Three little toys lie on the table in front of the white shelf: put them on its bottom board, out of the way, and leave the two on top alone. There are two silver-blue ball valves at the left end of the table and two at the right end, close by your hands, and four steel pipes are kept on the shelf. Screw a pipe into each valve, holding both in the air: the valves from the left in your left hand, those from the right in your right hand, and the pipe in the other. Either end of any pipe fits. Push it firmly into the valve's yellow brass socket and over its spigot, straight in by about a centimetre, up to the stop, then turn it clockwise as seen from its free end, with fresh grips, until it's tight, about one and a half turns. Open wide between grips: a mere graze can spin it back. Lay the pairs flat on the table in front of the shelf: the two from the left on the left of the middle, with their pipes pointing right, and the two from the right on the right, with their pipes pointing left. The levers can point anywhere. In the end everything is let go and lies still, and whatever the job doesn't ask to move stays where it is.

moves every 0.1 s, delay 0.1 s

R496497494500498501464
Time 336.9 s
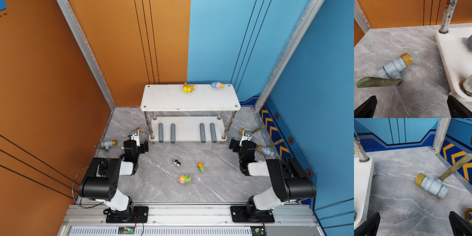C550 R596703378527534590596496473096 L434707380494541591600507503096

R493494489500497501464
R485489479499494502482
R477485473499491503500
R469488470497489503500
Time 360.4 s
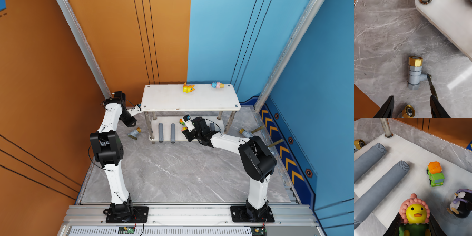C550 R509700393450559563579501561035 L421693403508596526566514426054

R495499513 L499535493485506504505
R495497513503502501490 L500534493487505503500
R495495513503501501490 L502533492488504501500
R495495513504501502490 L503532492488504500500
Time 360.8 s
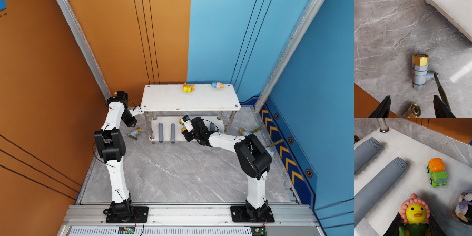C550 R509703394451560563579501561035 L419696404502598521563515424059

R496493511504501502490 L505528492489503499500
R496496509503501501490 L505529492490503499500
R497499509 L506530491490503498500
R497499508 L506532491490503498500
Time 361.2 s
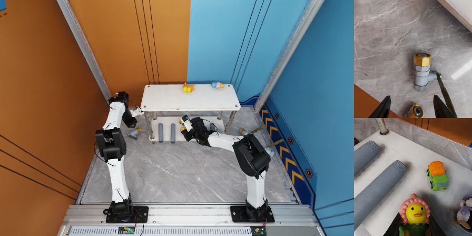C550 R508703395450559564579501561035 L418697405501598520562515423059

R499499507 L506534491490503498500
R499499505 L507533491490503497500
R500499505 L507532490490503497500
R500499505501501500521 L507531490490503497500
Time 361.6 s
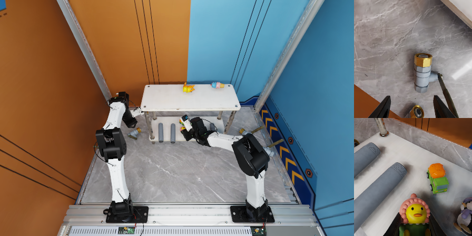C550 R507703396450558564579501561035 L418698405500598520562516423059

R500499505501501500521 L507530489490502497500
R500499504501501500519 L507530489490502497500
R499496504 L507530489490502497500
R499493503 L507527490491502497500
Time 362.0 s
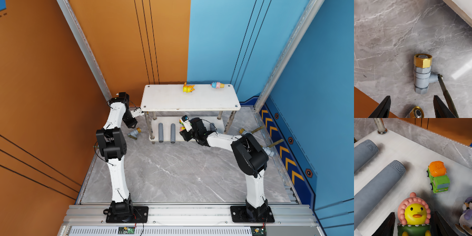C550 R507704396451559565580501560055 L418702405501599517561513422059

R499494502 L506516492494502497500
R500497501 L505505494497501498500
R500497500 L503497497
R500497500 L502497499
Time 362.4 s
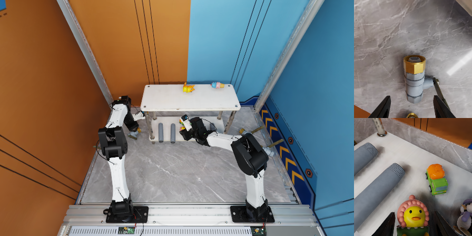C550 R507704397451558565580500560055 L419707403502599511560508421059

R500497500 L501496500
R500497500 L500496500
R500497500 L500496501
R500497500 L500496501
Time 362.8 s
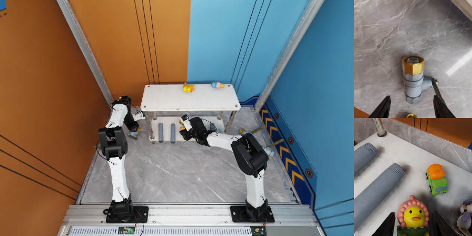C550 R507703397451557565580500560055 L420707403503599511560507420059

R500498500 L500496501
R500498500 L499497501
L499496501
L500497501
L500497501
L500497501
L500497501
R505490493 L500497501
R510482486 L500497501
R519472476501502500500 L499497501
R526468469501505500500 L499497501
R531477467502511500500 L499497501
R532488468503516500500 L499497501
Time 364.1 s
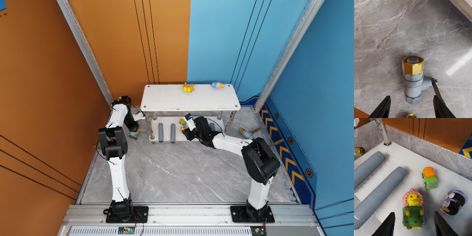C550 R514691390452553570582500557055 L420707403503599511560507420059

R532500471504522500495 L499497501
R529503474507524501495 L499497501
R529500478509527502500 L499498501
R532496481511528503500 L499498500
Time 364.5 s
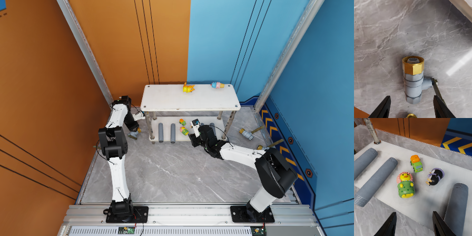C550 R522692379467550580592498540051 L420707403503599512560507420059

R531492485512527504500
R530492486511526504500
R527493488510523503500
R525495489508521503500 L500502499
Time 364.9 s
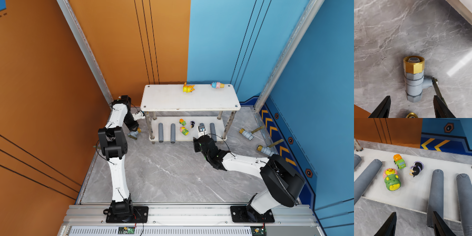C550 R529690374485541590598498518051 L420706403503599512560508421059

R523498491507518502500 L500502499
R521500492506516501500 L500502499
R518503494505513500500 L500502499
R515505495504511500500 L500502500
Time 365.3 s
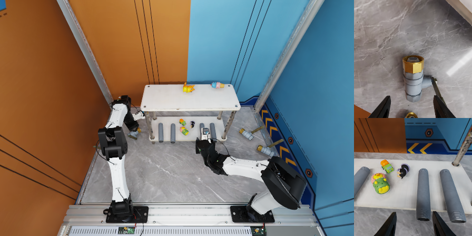C550 R534690372497535594600500503051 L420706403503599512560508420059

R512507498503509500500 L500502500
R509510500502507499500
R507514502501504498500
R506518502499503497500
